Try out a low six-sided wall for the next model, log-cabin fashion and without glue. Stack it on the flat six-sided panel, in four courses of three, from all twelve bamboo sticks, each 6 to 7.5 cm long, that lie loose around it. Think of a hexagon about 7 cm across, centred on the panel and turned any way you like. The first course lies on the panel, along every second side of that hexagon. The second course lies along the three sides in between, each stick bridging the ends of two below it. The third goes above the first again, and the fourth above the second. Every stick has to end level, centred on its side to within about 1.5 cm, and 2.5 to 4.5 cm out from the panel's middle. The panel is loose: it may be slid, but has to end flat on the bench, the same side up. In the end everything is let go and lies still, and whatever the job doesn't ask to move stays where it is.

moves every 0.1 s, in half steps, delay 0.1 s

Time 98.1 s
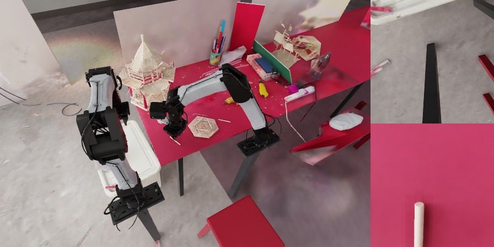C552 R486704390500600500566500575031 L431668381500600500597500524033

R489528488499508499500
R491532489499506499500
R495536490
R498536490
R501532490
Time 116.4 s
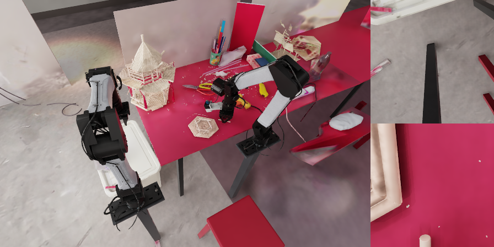C552 R549709421498600501528500596031 L431668381500600500597500524033

R508504491
R508504491
R508502491497500494470
R508502491497500494470
R508502494498500496489
R508502494
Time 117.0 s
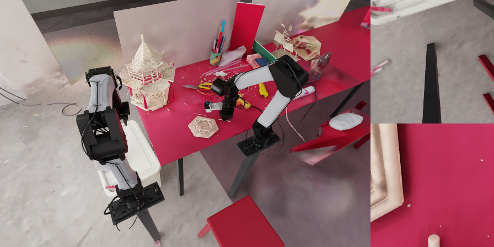C552 R549709420498600501527499596004 L431668381500600500597500524033

R507490493497498497500
R507480493
R505450491497482497498
R498422493499468499498
R481410494501454501498
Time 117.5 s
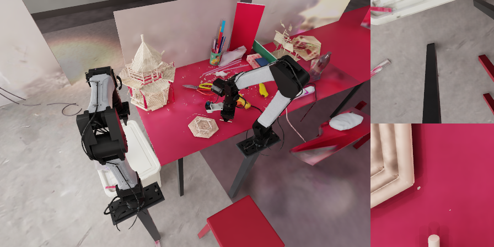C552 R551705419501600499523501597004 L431668381500600500597500524033

R475416489501446501498
R472448475499444499498
R472470469497444497498
R457482464499444499498
R446486465500444500498
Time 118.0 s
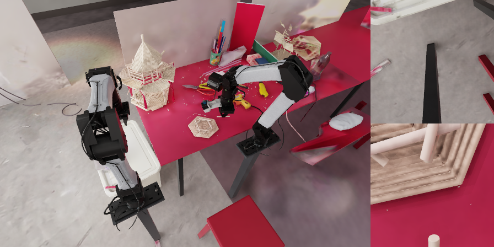C552 R545696415501600500490501600004 L431668381500600500597500524033

R434486465500444503498
R432486465502446504498
R435488471502448504498
R438488473502448504498
R447488481500448506498
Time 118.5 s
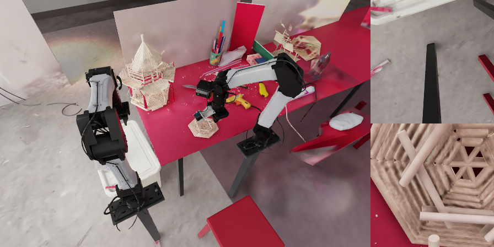C552 R534696406503600499457502590004 L431668381500600500597500524033

R451488486502446507498
R463498491502446507498
R467508495502448507498
R473508500502460507498
R479510502500472506498
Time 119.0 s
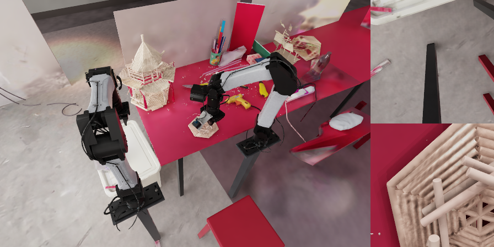C552 R529698404503600500433502574004 L431668381500600500597500524033

R485512502500482506498
R489516501500488503498
R492514500500490503498
R492514500500492503498
R492512500500494503498
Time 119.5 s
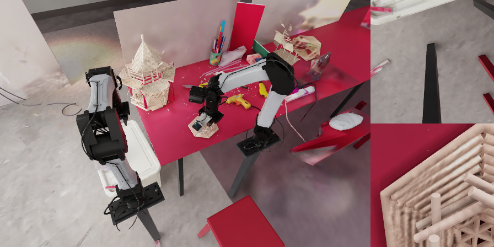C552 R528700404502600500429501570004 L431668381500600500597500524033

R492512500500494503498
R493510502500496503498
R494506500500496503498
R494502500
R494502500
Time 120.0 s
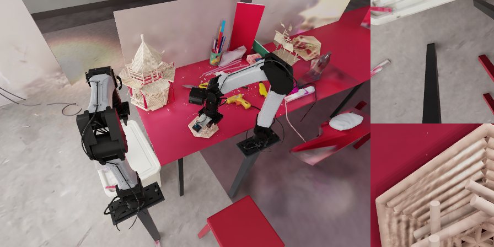C552 R528702404502600500428501570004 L431668381500600500597500524033

R494500500
R494500500
R496500499
hold
hold
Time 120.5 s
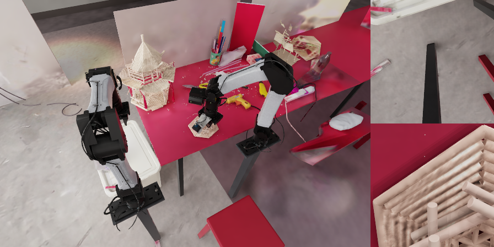C552 R527702404501600501428500569004 L431668381500600500597500524033

hold
hold
hold
R500500500499500501524
R500500500499500501524
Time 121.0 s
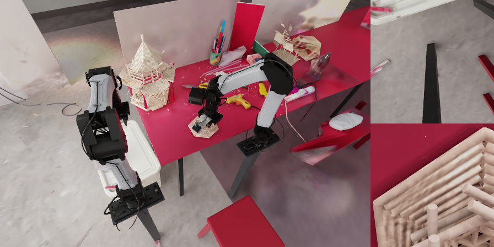C552 R527702404501600501427500568010 L431668381500600500597500524033

R500500500499500501517
R500502500
R500490500
R501478499
R500446500
R499414501
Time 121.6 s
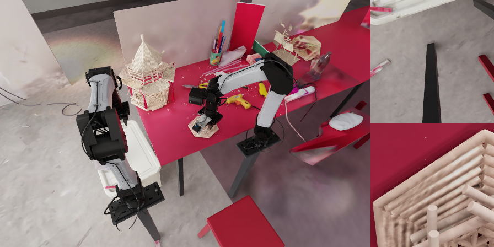C552 R527701404502600500427501568027 L431668381500600500597500524033

R488382511500500503534
R488368516500500503534
R491388522500500497518
R498410526498502493500
R507448519497500489500
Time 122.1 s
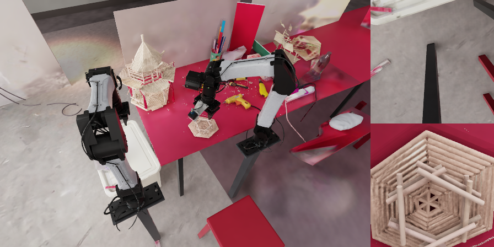C552 R520679408495600502427495568060 L431668381500600500597500524033

R509476514495500488500
R514492505497500489500
R511492502497500494500
R506490503
R504488504
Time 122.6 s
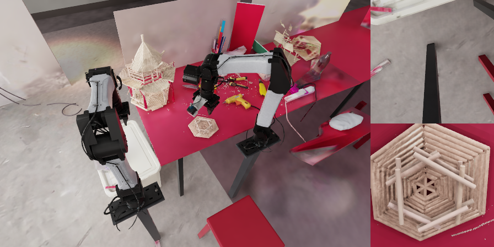C552 R521678409500600501426500567060 L431668381500600500597500524033

R503488503
R503488503
R501490501
R501494501
hold
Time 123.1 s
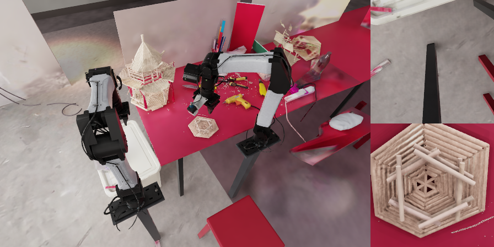C552 R521676410500600500426500568060 L431668381500600500597500524033

hold
hold
hold
hold
hold
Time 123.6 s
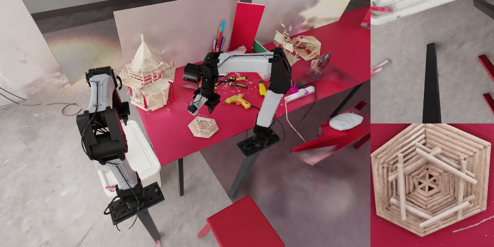C552 R521676410500600500426500568060 L431668381500600500597500524033

hold
hold
hold
hold
hold
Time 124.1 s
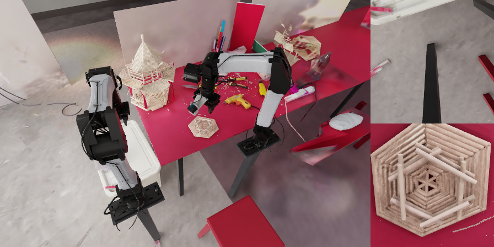C552 R521676410500600500426500568060 L431668381500600500597500524033

hold
hold
hold
hold
hold
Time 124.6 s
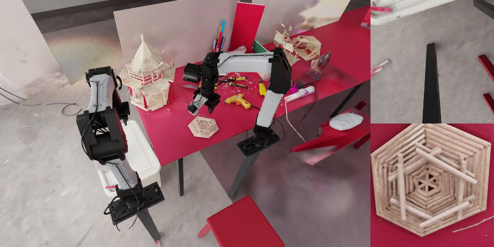C552 R521676410500600500426500568060 L431668381500600500597500524033

done
